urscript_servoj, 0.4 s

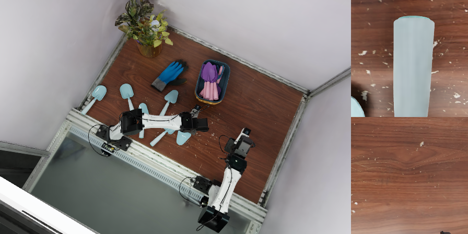R joints 1 58 47 -47 0 1, 259 -302 152, 50 0 -87, -1 -100 -1, 51. L joints -58 118 96 -60 -14 -58, 250 -39 82, 25 1 -97, -1 -100 -2, 20. Camera -36 -100 1482, 20 10 -97, 46 -89 0
servoj([0.0090, 1.0193, 0.8213, -0.8248, -0.0002, 0.0181]) # right
rq_move(114) # right
servoj([-1.0208, 2.0598, 1.6675, -1.0482, -0.2403, -1.0039]) # left
rq_move(201) # left

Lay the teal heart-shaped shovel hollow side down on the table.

servoj([0.0090, 1.0212, 0.8213, -0.8248, -0.0002, 0.0181]) # right
rq_move(112) # right
servoj([-1.0191, 2.0792, 1.5720, -0.9269, -0.2375, -1.0022]) # left
rq_move(220) # left
